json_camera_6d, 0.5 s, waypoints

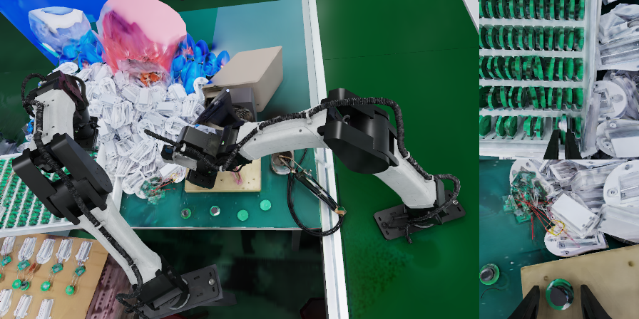R -122 41 799, -45 28 85, 21 -89 41, 41. L -438 -32 834, -26 49 83, -9 -87 48, 7. Camera 755, -15 -45 -88
{"right": {"position": [-0.122, 0.041, 0.799], "rotation": [-0.868, -0.365, -0.337, 0.213, -0.886, 0.411], "gripper": 0.041}, "left": {"position": [-0.438, -0.032, 0.834], "rotation": [-0.961, -0.053, -0.271, -0.088, -0.873, 0.480], "gripper": 0.007}}

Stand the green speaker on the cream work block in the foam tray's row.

{"right": {"position": [-0.122, 0.040, 0.799], "rotation": [-0.869, -0.364, -0.335, 0.213, -0.886, 0.411], "gripper": 0.042}, "left": {"position": [-0.435, -0.038, 0.830], "rotation": [-0.967, -0.058, -0.248, -0.064, -0.887, 0.458], "gripper": 0.001}}
